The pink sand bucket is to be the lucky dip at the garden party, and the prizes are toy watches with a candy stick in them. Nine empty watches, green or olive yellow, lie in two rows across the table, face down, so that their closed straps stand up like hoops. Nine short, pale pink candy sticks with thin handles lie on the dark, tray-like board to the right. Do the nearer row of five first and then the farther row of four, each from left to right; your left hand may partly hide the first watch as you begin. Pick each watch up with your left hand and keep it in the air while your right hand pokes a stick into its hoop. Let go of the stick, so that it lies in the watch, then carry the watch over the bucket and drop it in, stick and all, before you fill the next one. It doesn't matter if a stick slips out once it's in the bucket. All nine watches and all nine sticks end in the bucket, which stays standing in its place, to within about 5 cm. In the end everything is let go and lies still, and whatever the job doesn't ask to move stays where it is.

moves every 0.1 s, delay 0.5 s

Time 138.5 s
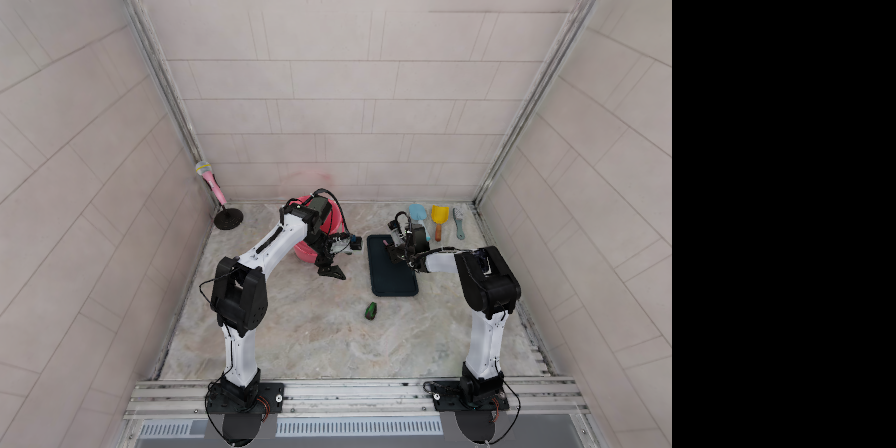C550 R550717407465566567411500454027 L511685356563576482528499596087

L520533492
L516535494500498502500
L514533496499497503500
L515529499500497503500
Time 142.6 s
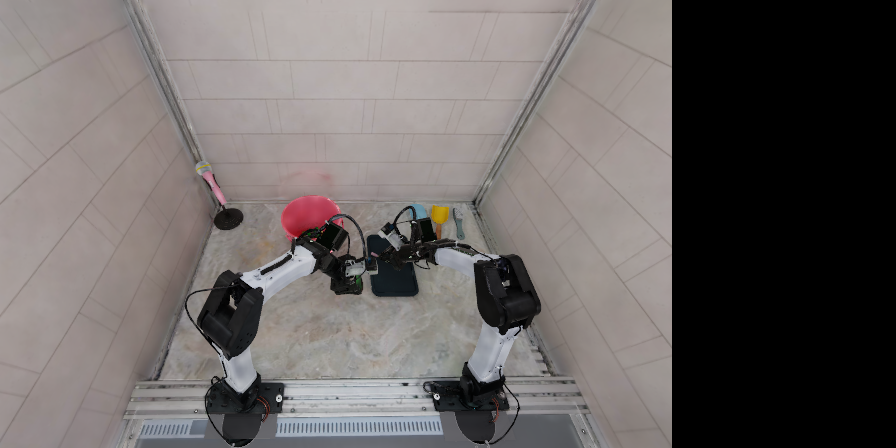C550 R535700381428566520453474416006 L514690355563577509494494600060

R480482467492475504496 L490495507503494500490
R481482476495479504496 L493496505503496499490
R484486486498485505496 L494496503503497499490
R486489494500490505496 L495495503503498499490
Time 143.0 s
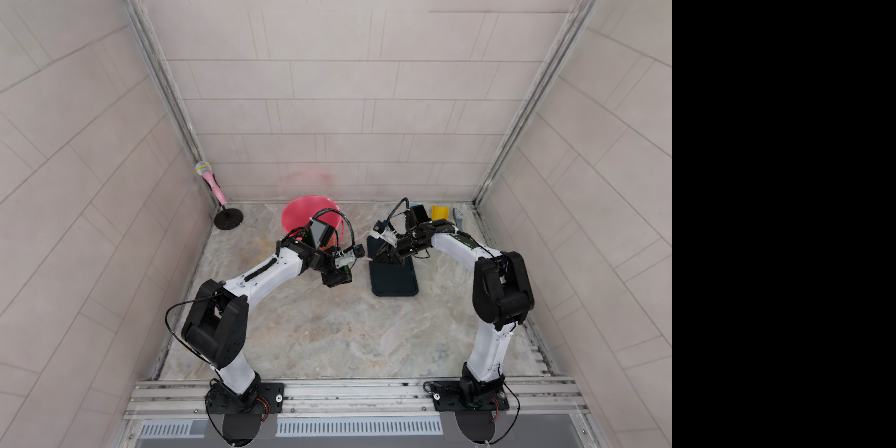C550 R528691372423564492482466408006 L509687361560577522478490597060

R490492498500494505496 L495495503503498499490
R492493500500496505496 L495495503503498499490
R493493500500497505496 L496495502503499499490
R493494501501498505496 L498497502
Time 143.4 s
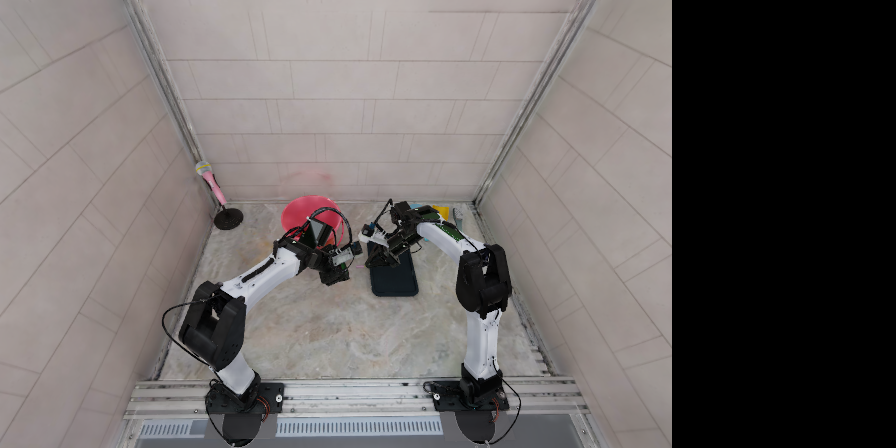C550 R522688365428563471503461408006 L507688362558578524474489596060

R492493501501498505496
R492493502501498505496
R493494502501499504496
R496497501500499503496
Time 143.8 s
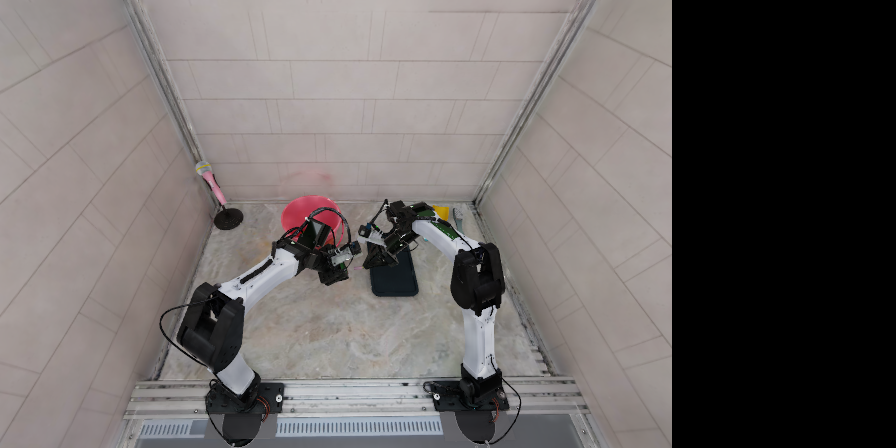C550 R521687364429563469505461408006 L506687362559577526473488596060

hold
hold
hold
hold
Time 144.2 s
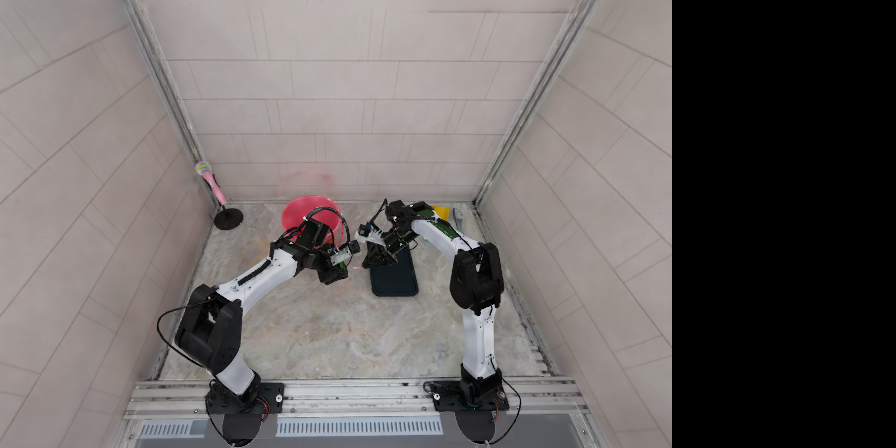C550 R520686364427561469507462408006 L506686363559576527473487595060

hold
R498500498 L503501497
R495500496500499500496 L507501494500502500490
R491500492500497500496 L511501490500504500490
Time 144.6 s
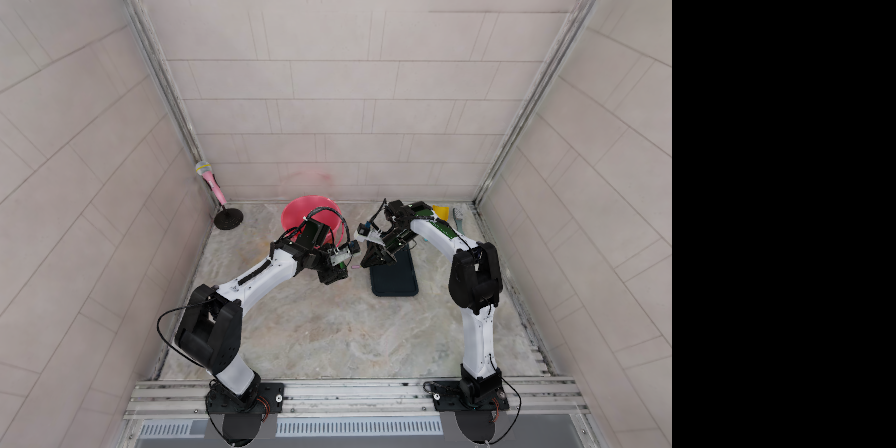C550 R519686364426560468509461408006 L506686363559576527473487595060

R488500488500496500496 L514500488500505500490
R486500487500495500496 L516499487500506500490
R487500487500495500496 L516499487500505500490
R490500490500497500496 L512499490500504500490
R493500493500498500496 L510499492500503500490
R496500496 L506499495
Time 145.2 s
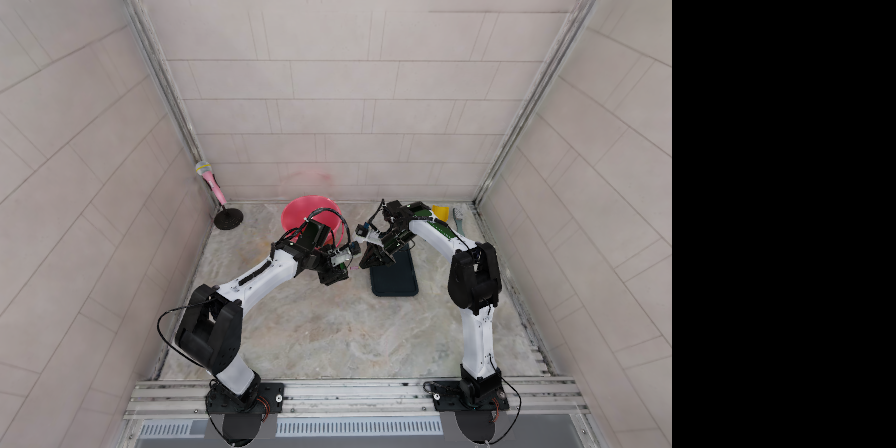C550 R517686362427560466511461408006 L508687361559576526475487596060

R498500498 L504499497
R499500499 L504499497
R500500500 L504499497
L504499498
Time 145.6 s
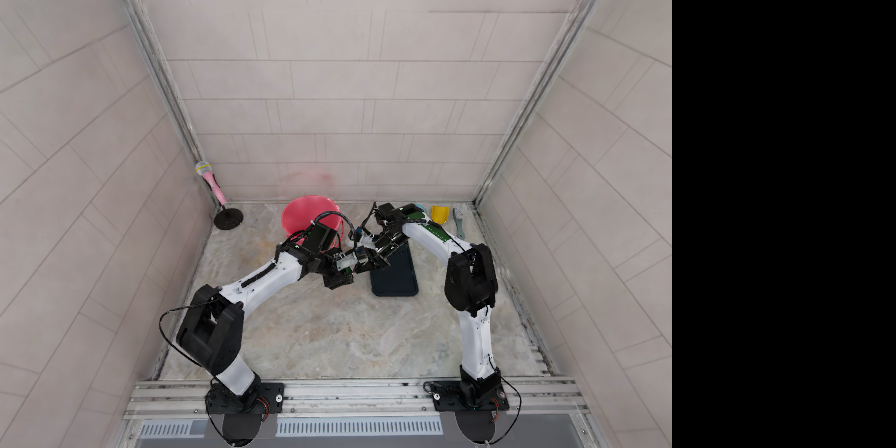C550 R513686358429559462516461409006 L511687358560576523479487597060

L504499498
L503499498
L502499499
hold
hold
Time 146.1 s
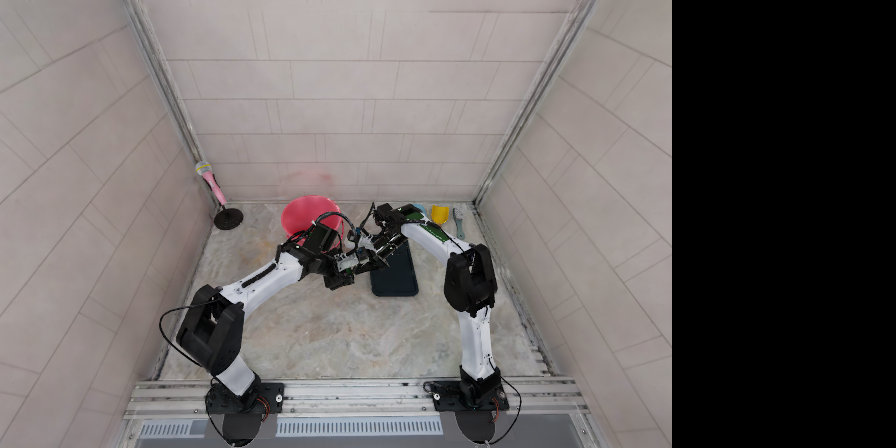C550 R513686358429559462516462409006 L511687358560576523479487597060

hold
hold
hold
R500498500501500500522
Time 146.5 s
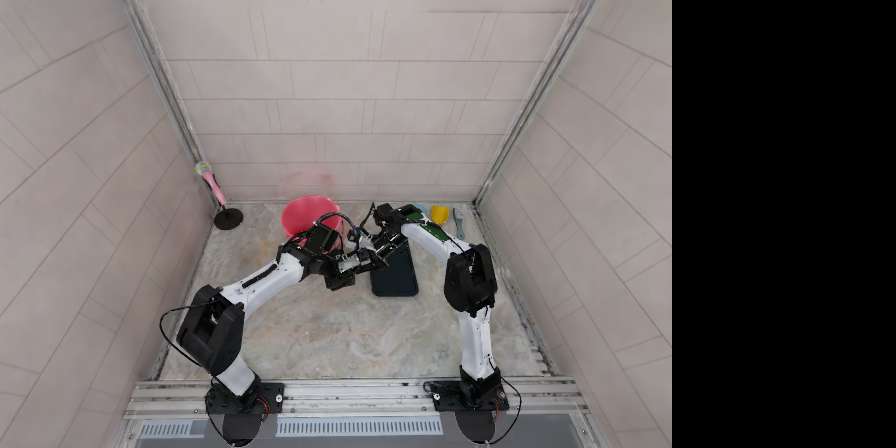C550 R513686358429559462516462409006 L512687357560576523480487597060

R500498499501500500522
R501498499501499500516
R502498498 L501498500
R509498499501498499500 L501498500
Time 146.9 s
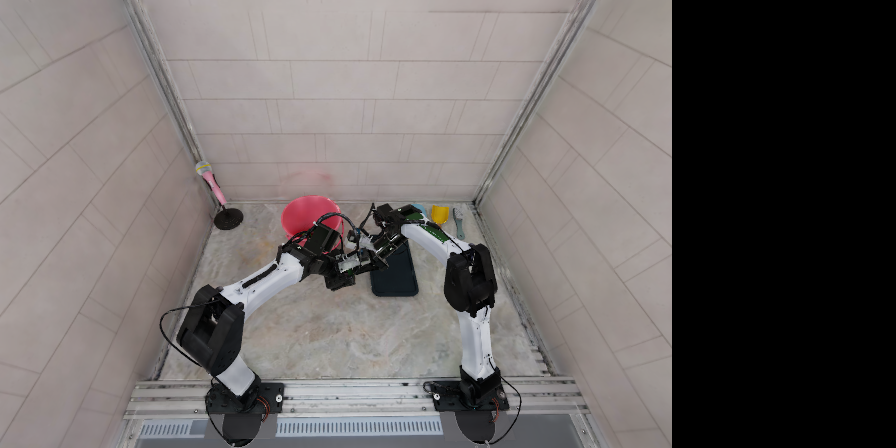C550 R513686358429559462516461409008 L512687357560576523480487597060

R517498499 L501499499499501499490
R531500508503500500500 L493499495498502501490
R543502518506504500500 L486499491496502502490
R559502521512516499500 L477490492495502502490
